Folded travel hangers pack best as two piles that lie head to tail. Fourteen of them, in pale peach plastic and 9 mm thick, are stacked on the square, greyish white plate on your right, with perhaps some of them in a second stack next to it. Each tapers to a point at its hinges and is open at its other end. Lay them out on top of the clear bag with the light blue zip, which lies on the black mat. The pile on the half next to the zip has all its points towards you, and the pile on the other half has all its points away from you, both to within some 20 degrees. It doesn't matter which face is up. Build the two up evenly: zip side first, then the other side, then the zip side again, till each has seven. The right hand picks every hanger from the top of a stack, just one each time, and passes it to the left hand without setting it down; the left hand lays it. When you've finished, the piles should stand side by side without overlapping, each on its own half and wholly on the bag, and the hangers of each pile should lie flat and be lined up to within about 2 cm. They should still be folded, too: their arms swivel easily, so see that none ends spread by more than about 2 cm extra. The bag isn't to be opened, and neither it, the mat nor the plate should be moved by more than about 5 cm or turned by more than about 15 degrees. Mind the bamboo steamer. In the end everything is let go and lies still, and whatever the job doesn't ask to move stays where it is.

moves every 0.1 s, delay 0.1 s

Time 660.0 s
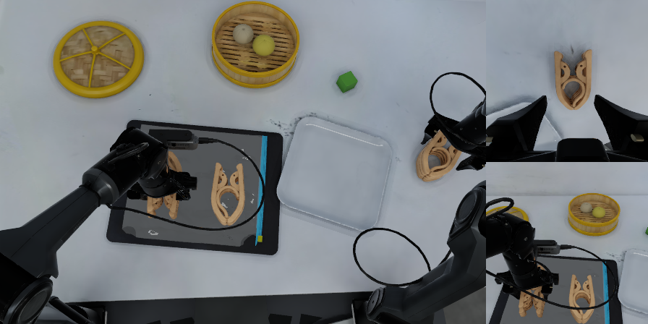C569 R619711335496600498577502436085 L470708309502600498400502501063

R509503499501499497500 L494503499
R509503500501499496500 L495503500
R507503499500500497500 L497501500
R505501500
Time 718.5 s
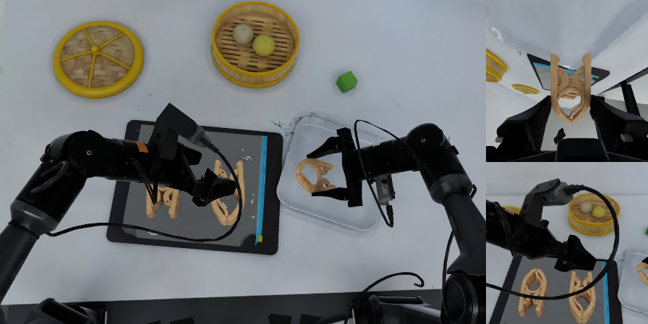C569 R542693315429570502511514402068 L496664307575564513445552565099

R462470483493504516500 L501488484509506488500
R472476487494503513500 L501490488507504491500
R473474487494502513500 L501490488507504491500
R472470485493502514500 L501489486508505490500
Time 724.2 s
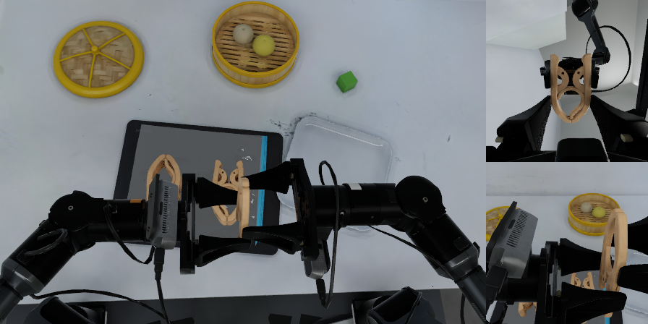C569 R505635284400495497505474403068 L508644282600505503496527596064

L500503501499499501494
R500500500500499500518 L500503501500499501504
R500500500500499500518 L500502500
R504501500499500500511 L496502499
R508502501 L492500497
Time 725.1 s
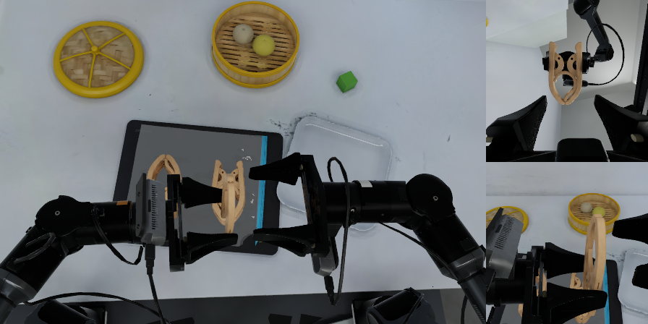C569 R509633286400494498503475403085 L502648285599510510487531594064

R516517512500507494500 L473526513488491513500
R515518513500507494500 L475528517486491514500
R515518514500508493500 L476528521486490515500
R514518514500508493500 L476527523486490516500
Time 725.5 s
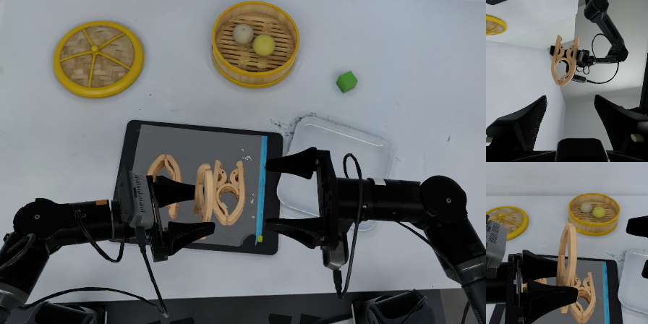C569 R514636290400498506494477403085 L493657290595526519471541587064

R510515509500505494500 L484516517490494511500
R510516510499505494500 L483516518490493511500
R511517511500506493500 L481517521488492513500
R512519512500507492500 L478519524486490516500
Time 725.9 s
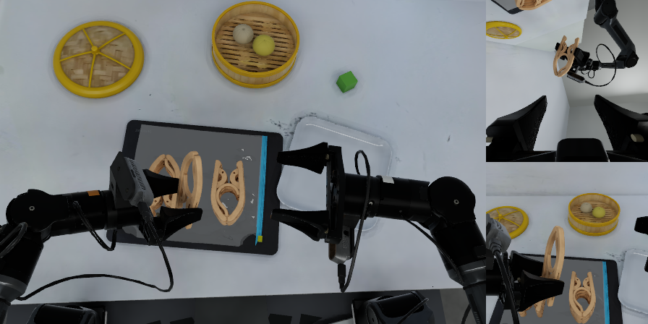C569 R518639294401503513486479403085 L487664296588541524457546578064

R512520513500507491500 L476520525486489517500
R512521513500507491500 L476520523486488518500
R512521514500508491500 L476518521487487519500
R511520513501508491500 L478517520488487519500
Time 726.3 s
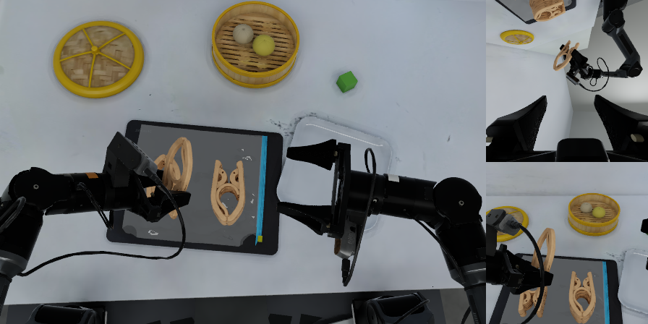C569 R521643297402510519479481404085 L479672303576561524440549563064

R510520513501507491500 L480516518488487520500
R510520513501507490500 L482516515488487520500
R509521512501507490500 L483516514489487520500
R509520511501506490500 L485518512489487520500
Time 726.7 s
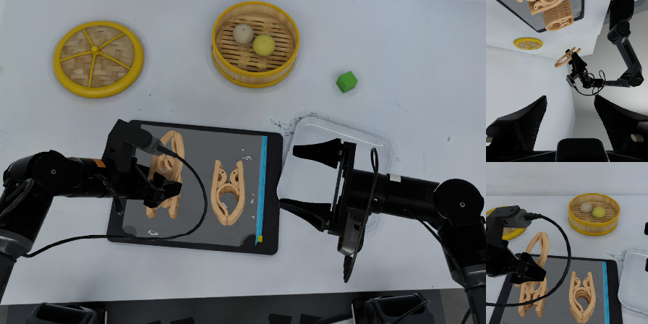C569 R523647300405517525473485405085 L474678307557579521423543547064

R508519511501506491500 L487518510489487519500
R507519509501505491500 L489520508489487519500
R507518508501504492500 L490521506488486519500
R506518506501504492500 L492522504488486520500
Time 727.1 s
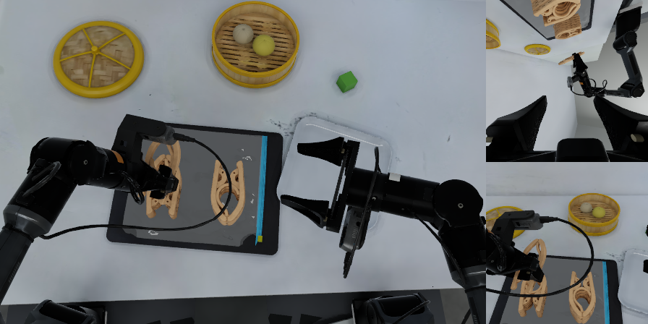C569 R525651302407524529468490406085 L470686309537592516410531531064

R505518505501503492500 L492523503488486520500
R505518505501503492500 L493524501490486519500
R505517504501502492500 L494523500491486518500
R504514503501502494500 L495514501494490513500
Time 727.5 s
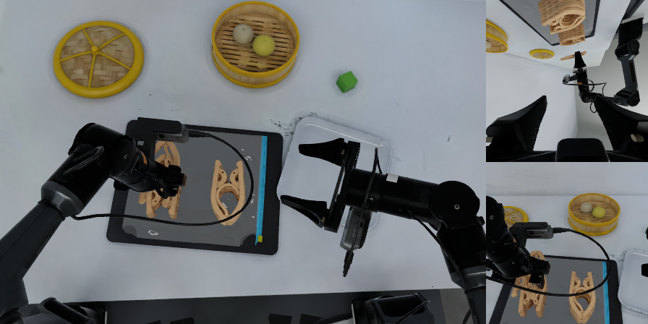C569 R526655303410530531466493406085 L469695309515599505402514514064

R504513503500502494500 L496511502496492510500
R504512503500502495500 L497509502497494508500
R504512503500501495500 L498509502498494508500
R504510503500502496500 L497507502499495507500
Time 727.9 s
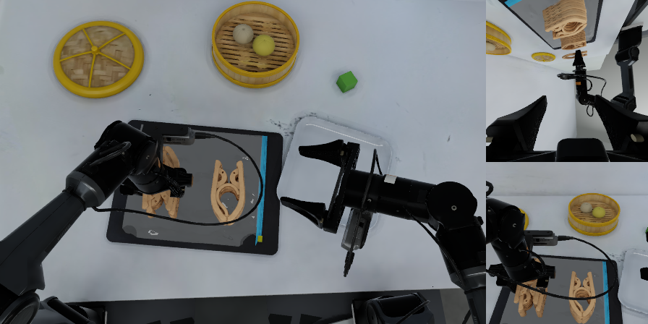C569 R526657303411533531465496406085 L469700308505600499400505505064

R504510503500501496500 L497506503500497504500
R504510503500501496500 L497505503500498502500
R504511503500501496500 L497506503
R503511502501501496500 L497508502
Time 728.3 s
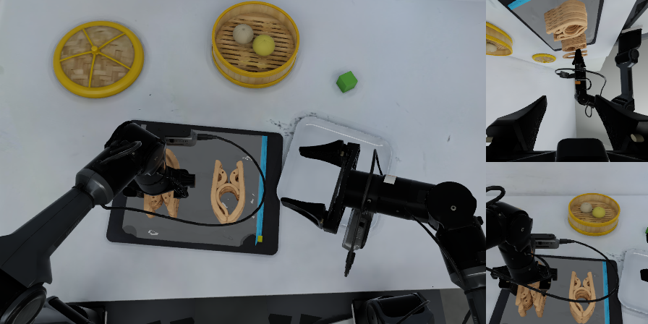C569 R526658303412535531465497406085 L469702308501600498400501502064

R503511502500501496500 L497507503
R503510503500502496500 L497505503
R503508503500502497500 L497502503
R503507503 L496501503
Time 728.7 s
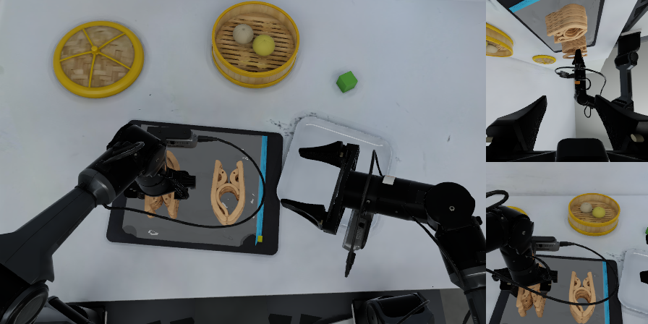C569 R526659303412536531466498406085 L469704308501600498400501502064

R503507503 L496501503
R503505502 L496501503
R502504502 L497500502
R501502501 L498500502
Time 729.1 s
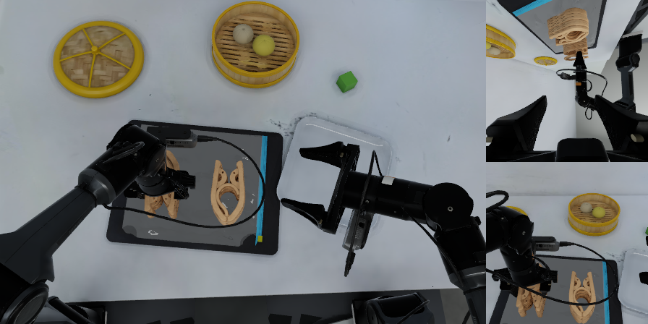C569 R527660304413537532465498406085 L469704308501600498400501502064

hold
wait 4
L500504500
L500508500
L500509500
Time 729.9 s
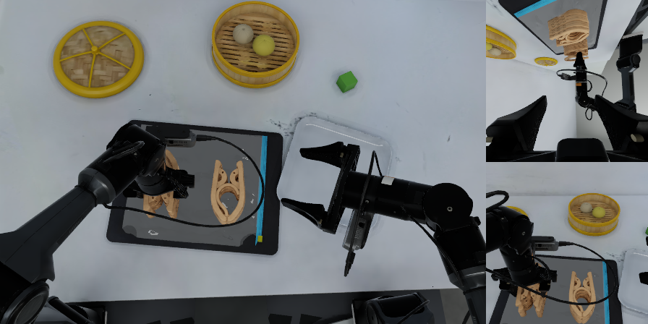C569 R527661304413538532464498407085 L468705309500600498400500501064

L500509500
L500507500
L500505500
L500503499
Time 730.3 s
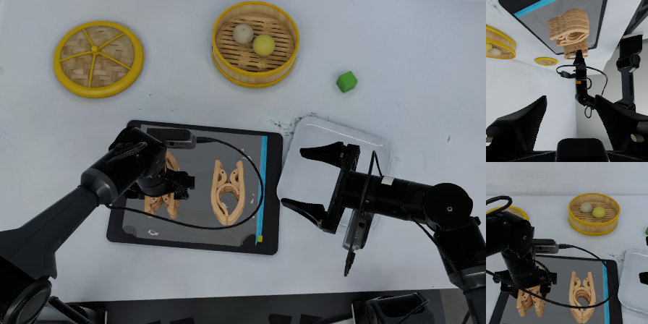C569 R527661304413538532464498407085 L468707309500600498400500501064

L499502499
L499502499500500501537
L500501499500500501537
L500501499500501500524
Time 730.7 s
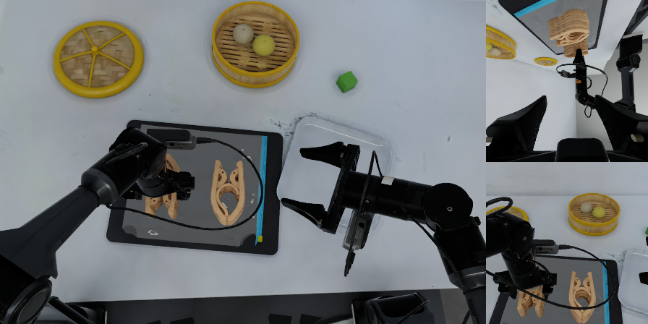C569 R527661304413538532464498407085 L468708309500600498400500501085

L501501499500501500505
hold
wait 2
L500493499503501500500
L499485499506500501500
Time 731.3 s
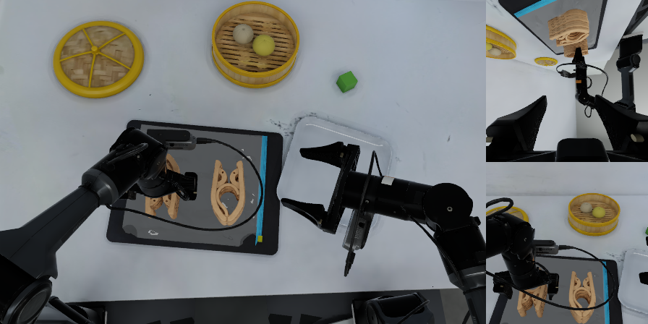C569 R527661304413538532464498407085 L468708309500600498400500501099

L497474500511500501500
L495467501514499500500
L492462502517499500500
L491459502518499500500
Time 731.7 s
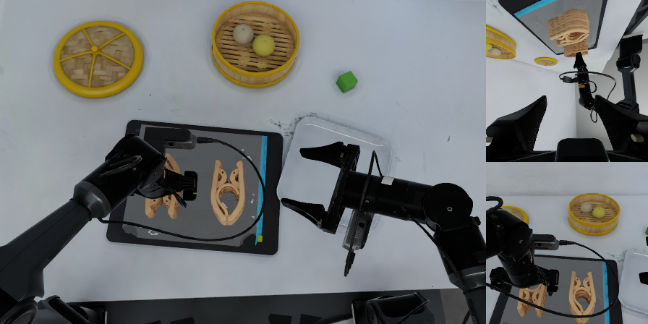C569 R527661304413538532464498407085 L468701309500599511400499502099

L490458501519499501500
L489457501519498501500
L488458501518498500500
L488458501517498500500
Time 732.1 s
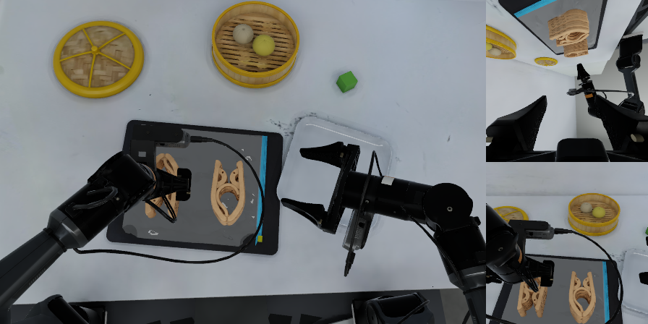C569 R527661304413538532464498407085 L466688310499595531400498503099

L491471500511498500500
L494482500506498500500
L497490501503498499500
L498492501
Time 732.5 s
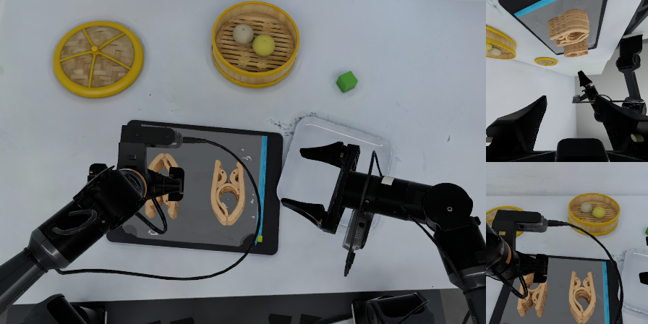C569 R527661304413538532464498407085 L464681309497591541400496502099

L498492501
L499492501
L499494501
L499496501
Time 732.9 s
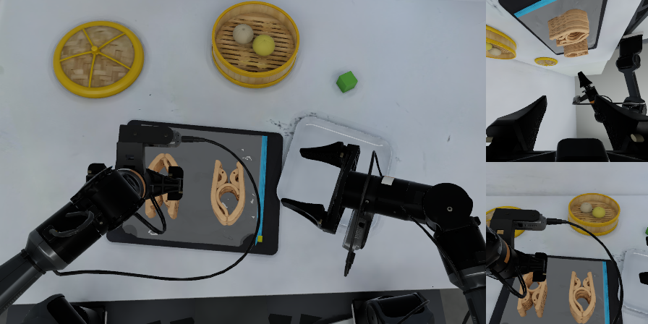C569 R527661304413538532464498407085 L464680310498591542400497501099

L499498500
hold
hold
hold
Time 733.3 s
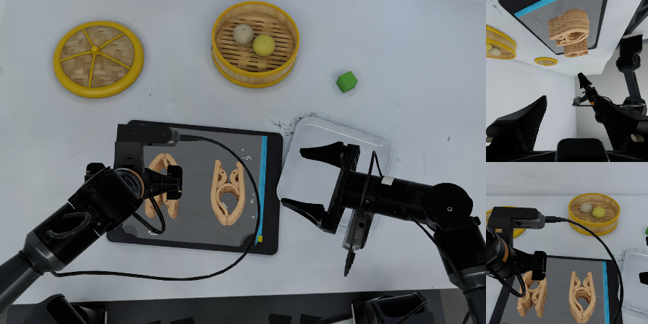C569 R527661304413538532464498407085 L463679310498591542400497501099

hold
hold
hold
hold
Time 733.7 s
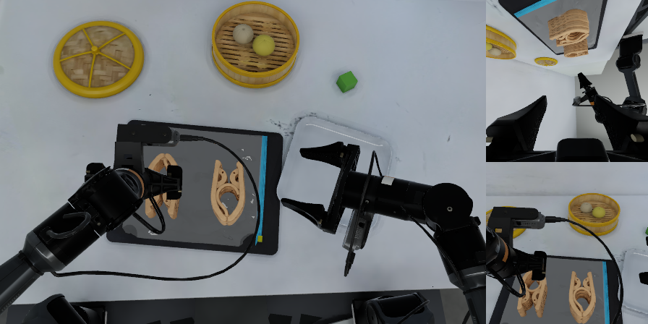C569 R527661304413538532464498407085 L463679310498591542400497501099

hold
hold
hold
hold
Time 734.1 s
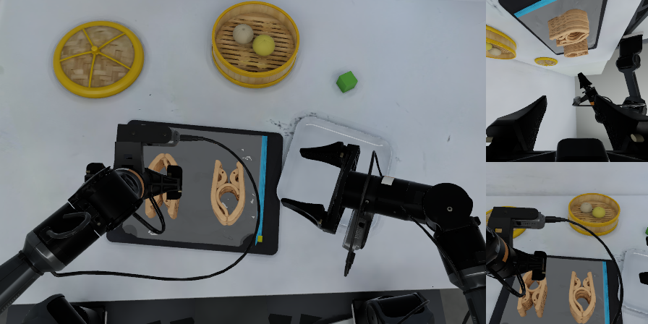C569 R527661304413538532464498407085 L463679310498591542400497501099

hold
hold
hold
hold
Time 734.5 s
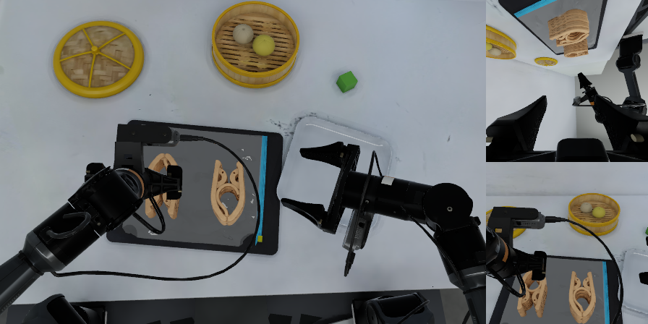C569 R527661304413538532464498407085 L463679310498591542400497501099

done
